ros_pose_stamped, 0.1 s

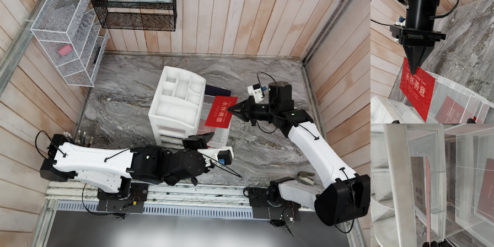R 271 -107 225, 33 82 -47, -12 -46 -88, 1. L 104 -30 297, 66 -65 -38, -69 -32 -65, 54. Camera -166 42 934, 47 2 -88, 4 -100 0
right_pose: {position: {x: 0.2708, y: -0.1067, z: 0.2253}, orientation: {x: -0.847, y: 0.137, z: -0.111, w: 0.501}}
right_gripper: {position: 0.0015}
left_pose: {position: {x: 0.1041, y: -0.0299, z: 0.2974}, orientation: {x: -0.591, y: 0.584, z: -0.556, w: 0.003}}
left_gripper: {position: 0.0537}

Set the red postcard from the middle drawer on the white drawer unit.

right_pose: {position: {x: 0.2699, y: -0.1057, z: 0.2908}, orientation: {x: -0.753, y: 0.176, z: -0.163, w: 0.612}}
right_gripper: {position: 0.0000}
left_pose: {position: {x: 0.1210, y: -0.0143, z: 0.3312}, orientation: {x: -0.695, y: 0.375, z: -0.598, w: -0.141}}
left_gripper: {position: 0.0678}
